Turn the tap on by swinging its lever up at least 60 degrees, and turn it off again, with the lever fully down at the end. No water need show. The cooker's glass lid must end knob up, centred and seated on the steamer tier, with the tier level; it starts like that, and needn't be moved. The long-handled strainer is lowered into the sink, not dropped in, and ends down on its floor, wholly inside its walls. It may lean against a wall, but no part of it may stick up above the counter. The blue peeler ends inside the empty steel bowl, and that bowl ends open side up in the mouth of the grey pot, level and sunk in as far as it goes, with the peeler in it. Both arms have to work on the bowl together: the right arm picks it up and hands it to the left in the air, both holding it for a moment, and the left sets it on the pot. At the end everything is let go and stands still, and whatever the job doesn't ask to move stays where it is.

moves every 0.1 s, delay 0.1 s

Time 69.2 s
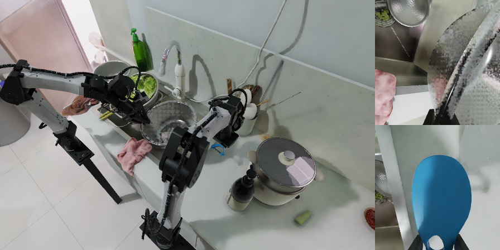C550 R542673372515597517569502428032 L461665388564576487574435482013

R472415498510488496500
R465422496507487497500
R457432497505487498500
R451439499504488498500
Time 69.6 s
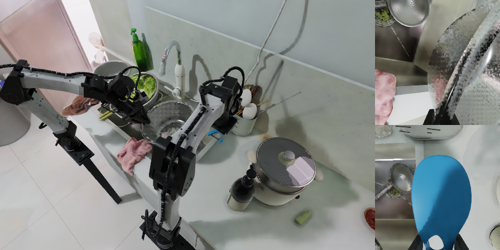C550 R535648373517594528577505436032 L461665388564576487574435482013

R449453500503490498500
R451462500503492498500
R456470500503495498500
R460478502503498497500
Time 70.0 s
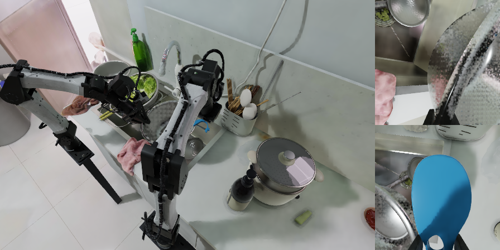C550 R518638376513594531585506447032 L461665388564576487574435482013

R461483504503499496500
R462486506503500496500
R464493506503501496500
R467500507503501496500
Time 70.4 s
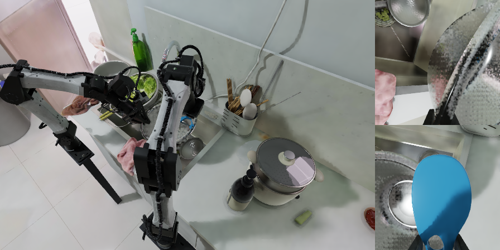C550 R503637379512594531588505453032 L461665388564576487574435482013

R469507508502502497500
R473517508501502497500
R476521511502502497500
R478526512503502497500
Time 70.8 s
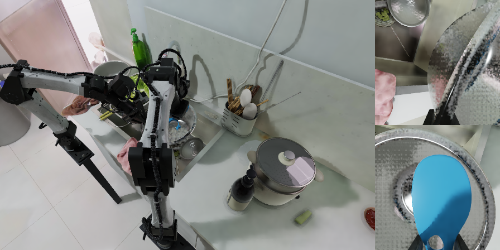C550 R491644380511596527590502456032 L461665388564576487574435482013

R481528513504501498500
R484531513505501498500
R490523513506502498500
R494521513508502498500
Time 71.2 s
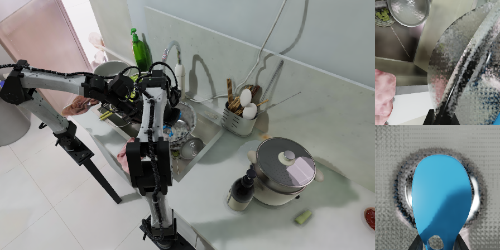C550 R484658381511597522590500457032 L461665388564576487574435482013

R498520513509502498500
R500522510508502498500
R501517510509502498500
R501506512510502498500
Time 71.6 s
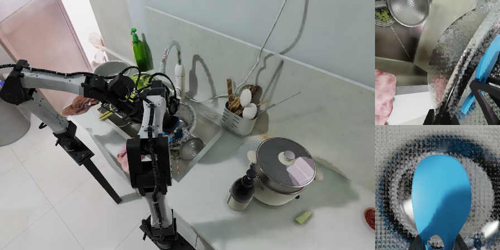C550 R483668381511597521590499457032 L461665388564576487574435482013

R501500511510502497500
R501494510510502497500
R502492508508502497500
R502490506507502498500
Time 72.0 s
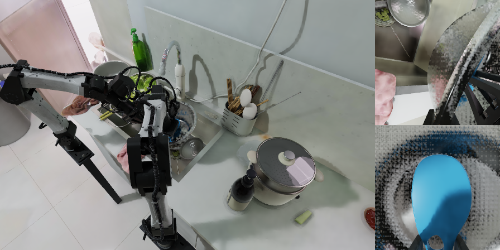C550 R483671382511597524590500457032 L461665388564576487574435482013

R503489506507502498500
R503489505507502498515
R503489505507502498515
R502491503505501498510
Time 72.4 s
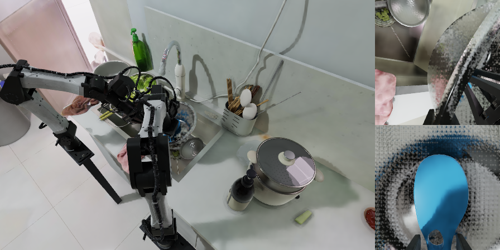C550 R484670383512596527590501456046 L461665388564576487574435482013

R501495502503501499500
hold
R500502500
R500495499
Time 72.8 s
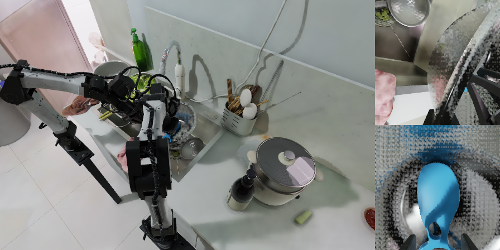C550 R484668384513595530590502455046 L461665388564576487574435482013

R500488499
R500473499
R500457500
R499443499
R500441495497500500500
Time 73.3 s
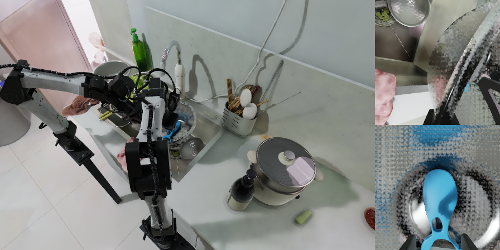C550 R484652387512592537589505456046 L461665388564576487574435482013

R500456489493500499500
R501474487489500499500
R501498486487500499500
R501509488487499499500
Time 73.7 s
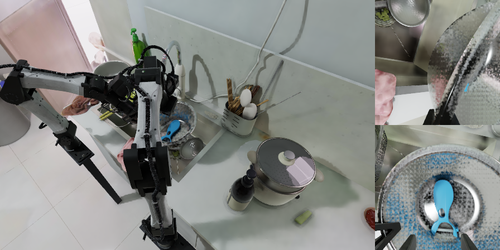C550 R484639386513592538589506456046 L461665388564576487574435482013

R500513490489499499500
R500510495492499500500
R500508498494499500500
R500507499495499500500
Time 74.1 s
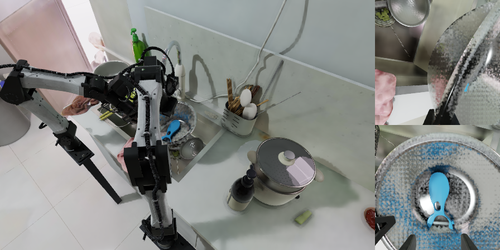C550 R484640384513593533589503455046 L461665388564576487574435482013

R500507500496500500500
R500504499497500500500
hold
hold
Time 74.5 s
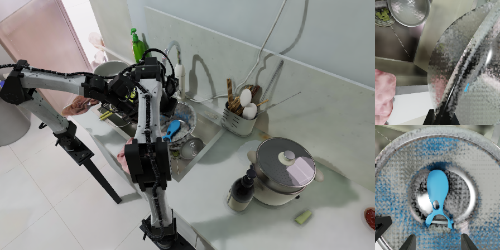C550 R484642384514595529589501455046 L461665388564576487574435482013

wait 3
R502499498 L495500503500498500490
R505498495 L490502506500497501490
R512497487501501500506 L479503514500492501490
R518495480501502500506 L469500522500488500490
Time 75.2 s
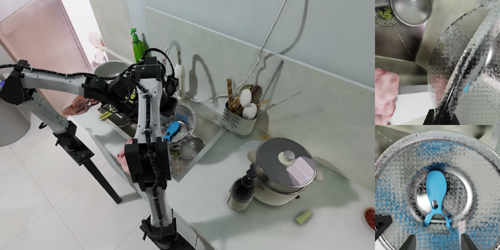C550 R485643383514595528589500455050 L457668389562577488576437484013

R524492473502502500510 L462495528500485499490
R527486473504502500507 L460492530500484499490
R524486474505502500500 L461494527500485501490
R522488476504501500507 L459496525499485502490
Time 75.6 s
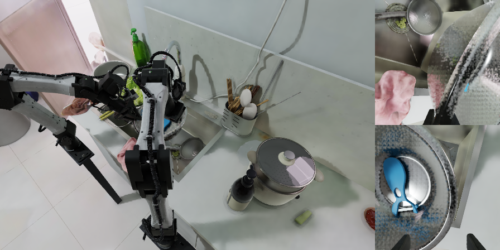C550 R492640376516595528587500451058 L448666398565576497576435493013

R521491476504501500507 L458496524499485503490
R520492477504500500500 L457495524498486504490
R520492476504500500506 L458492524498486504490
R520490478504500500506 L458490522498487504490
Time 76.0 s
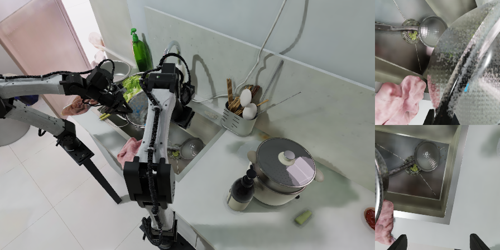C550 R500638368518594528586499448067 L436664407564576507576435506013

R520491479504500500500 L459489518497490504490
R520492477504500500507 L461484517498491503490
R519494475503500501507 L463478517498493502490
R519493476504500501500 L467471516499494500490
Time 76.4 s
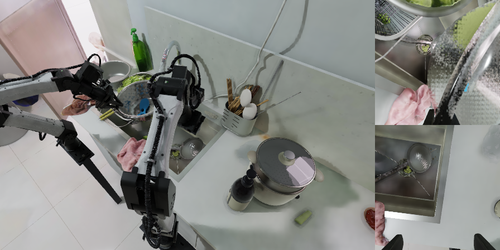C550 R507636362520593529584499445076 L424663416558580515577440521013

R518493476504499500507 L469468517499495499490
R518494475503499500507 L470469516499496499490
R517494476503499500500 L471472515499497499490
R517494476503499500507 L473475516498497500490
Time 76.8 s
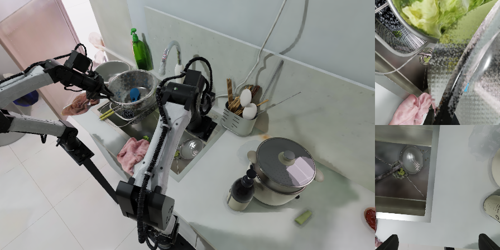C550 R516633354523592531581500441083 L412654427555580524573440531013

R516495475503499501507 L475478517497497500490
R515496475502498501500 L477479517496497500490
R512496477502498501505 L478479519497497499490
R509497479502497501505 L479479520497497499490
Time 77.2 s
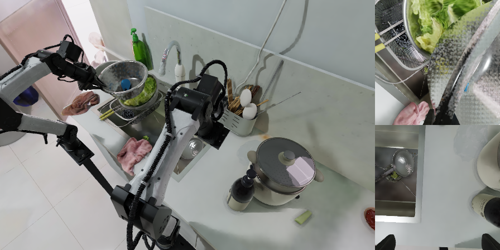C550 R523631348524592531579500439090 L404650436551581528571442539013

R508497481502497501500 L480480520497496498490
R505497485503497501500 L481481522497496498490
R501498489503497501500 L481483523497495498490
R499498492503497501500 L483484524497495498490
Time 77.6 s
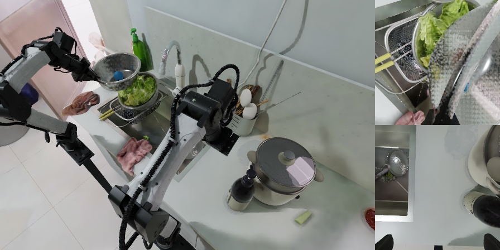C550 R527631343524592531579500438092 L395647447547582532567443547013

R497498494503497501500 L483487525497494497490
R496498495502497500500 L482489526497494497490
R495498496503497500500 L482491526497494497490
R495498497503498500500 L483494528498493498490
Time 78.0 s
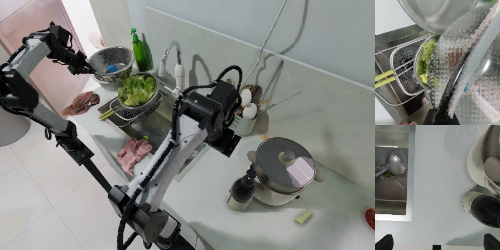C550 R528631343524592531579500439092 L387646459542583536562445556013

R495498497503498500500 L483498528498493498490
R495499497503499501500 L483499529499492498490
R496499498 L481503532500490498490
L480506533501489499490
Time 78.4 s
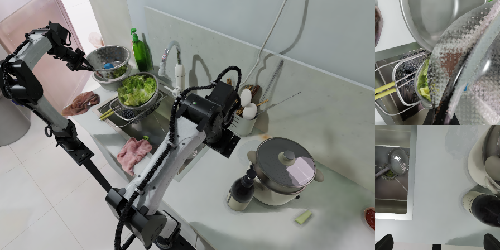C550 R527630341523592533580501440092 L381649468539585536557447562013

L481507532501489499490
L486503525501492499490
L488502521501493499490
R502499501 L490500518501494499490
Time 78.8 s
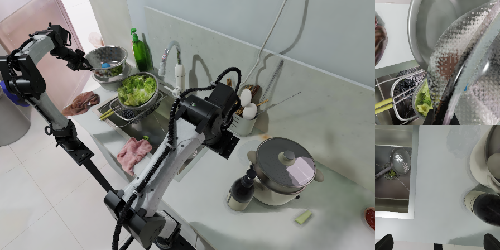C550 R526630341522592533580502440093 L376654475536585538552448568013

R502499501 L490500517501494499490
R502499501 L490500515501494499490
R501499502 L491499513501494499490
R501499502 L493497511501495499490
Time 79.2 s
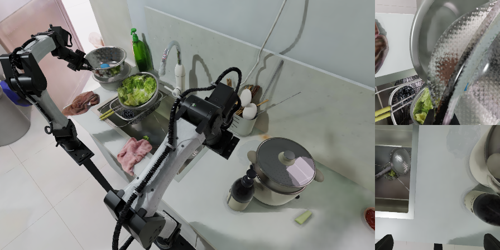C550 R526630341522592533580502440093 L374657479534586539550448570013

R501499501 L494499510501496499490
R501499501 L494500509500496499490
L494501509500496499490
L494501508500496499490
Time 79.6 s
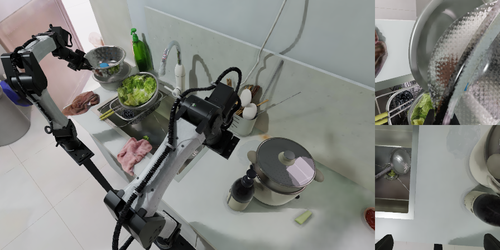C550 R526630341523592533580502440093 L373658481533585541548448570013

L495500506500497499490
L496498504500497499490
L497498502499497499490
L497499501499498498490
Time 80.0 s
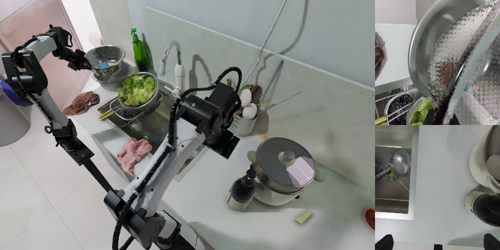C550 R526630342523591533580502440093 L372658482532585542548448571013

L498498501
L498498501
hold
L501497500
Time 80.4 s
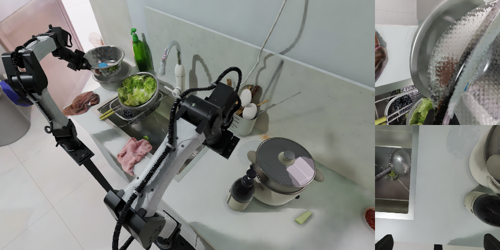C550 R526630342523591533580502440093 L371659483531585541546448572013

L502496500
L502495500
L502496500
L502498499
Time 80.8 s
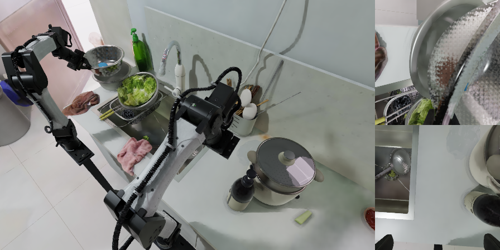C550 R526630342523591533580502440093 L371658483531585542546447572013

L501500498
L501501497
L501501498
L501501498
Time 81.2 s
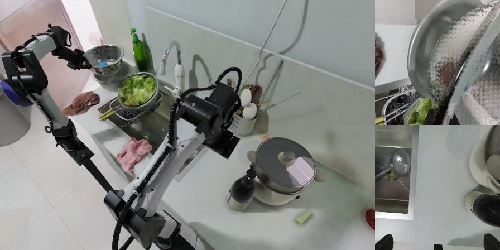C550 R526630342523591533580502440093 L371658483532585542545447572013

hold
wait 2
L502505503501499501490
L504510506502498501490
L506521510504497501490
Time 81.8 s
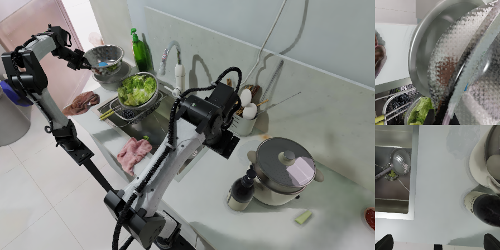C550 R526630342523591533580502440093 L371658483532585542545447572013

L506532513506497502490
L506537510505498503490
L503531509505498503490
L500522511506498504490
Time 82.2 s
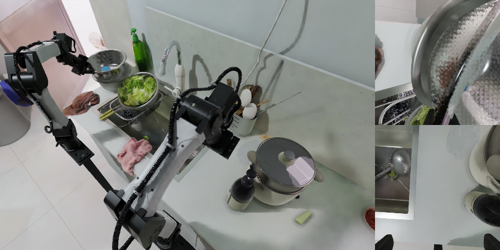C550 R526630342523591533580502440093 L373668484533584542543447573013

L498519510506498504490
L499518508505499504490
L500519506503499503490
L500517504502499503490
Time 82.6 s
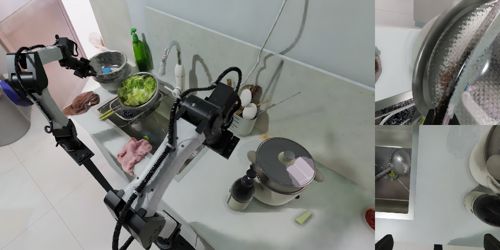C550 R526630342523591533580502440093 L373671485532583546542444571013

L499518503501499503490
L499518502501499503490
L499518502501499503490
L499517501501499503490
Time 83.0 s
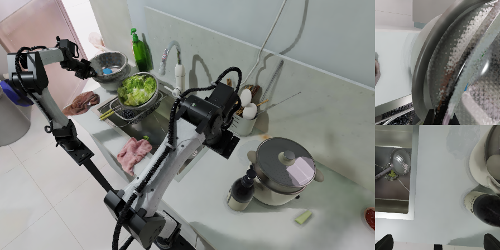C550 R526630342523591534580502440093 L373673486532583546542444571013

L499516501501499503490
L499514501501499503490
L499513501500499503490
L499512501500499503490
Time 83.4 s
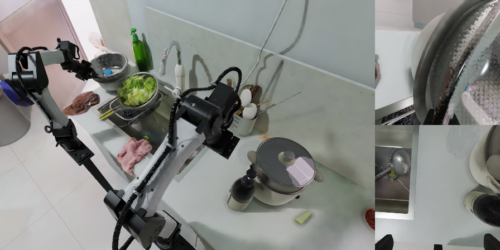C550 R526630342523591534580502440093 L373675486532582547543443571013

L499511500500499503490
L499510500500499503490
L499510500501499503490
L499509500500499503490
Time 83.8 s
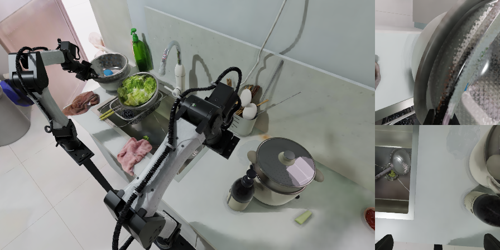C550 R526630342523591534580502440093 L373676486532582547543443571013

L499506500500499503490
L498502501
L498501501
hold
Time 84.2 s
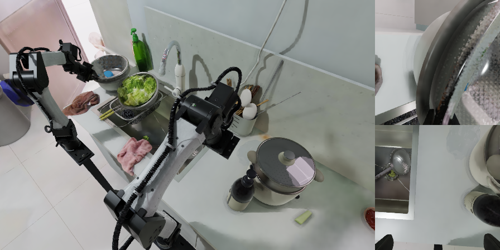C550 R526630342523591534580502440093 L373677486530583547544444571013

hold
hold
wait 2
L501500500500500500514
L501499500
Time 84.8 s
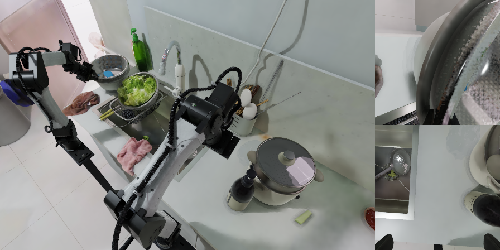C550 R526630342523591534580502440093 L373677486529583547544444571014

L501499501500500500506
L501501497498500500495
L502501496497501500504
L502501497
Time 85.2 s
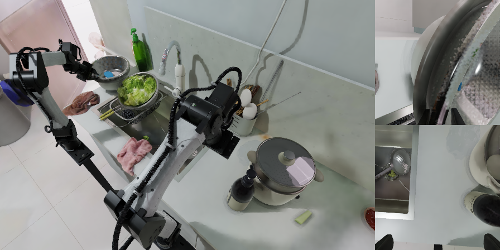C550 R526630342523591534580502440093 L372677488529582549543443570024

L501499495497501500506
L501497494497501500500
L499491491497501500500
L497486488497501500500
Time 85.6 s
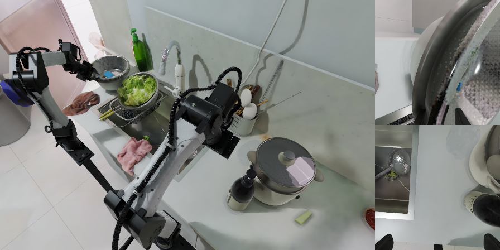C550 R526630342523591534580502440093 L372676488529582550543443569029

L496482486497501500500
L497477484497501500500
L494469481
L491463478
